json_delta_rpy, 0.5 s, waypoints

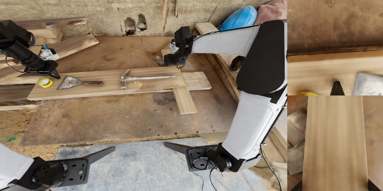R 549 -250 33, 51 -6 -86, 1 -100 7, 80. L 428 425 69, 6 1 -100, -3 -100 -1, 0. Camera 103 -7 451, 44 -7 -90, -8 -100 4

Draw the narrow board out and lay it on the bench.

{"right": {"position": {"x": 1.0, "y": -54.7, "z": 14.3}, "rotation": {"roll": -5.6, "pitch": -0.9, "yaw": -0.2}, "grip": 0.41}, "left": {"position": {"x": -9.8, "y": 0.8, "z": -29.2}, "rotation": {"roll": -0.8, "pitch": 4.2, "yaw": 0.2}}}
